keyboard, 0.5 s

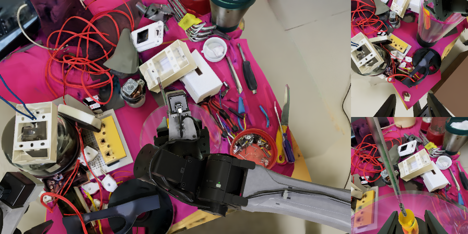R 0 658 210, -16 56 81, 98 1 19, 38. L -215 528 12, 31 83 47, 84 -1 -54, 44. Camera 863, 0 95 31, 100 0 0

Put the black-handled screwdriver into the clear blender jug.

R> d54 r61 w10 q1 x1
